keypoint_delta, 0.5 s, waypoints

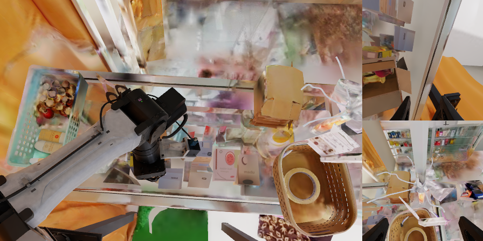R 372 423 65, 10 53 84, 99 -1 -11, 95. L -70 632 59, 3 94 -35, 17 -35 -92, 41. Camera 739, 0 96 28, 100 0 0

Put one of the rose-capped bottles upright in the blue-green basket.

R500500500 L480489539550508533491496488
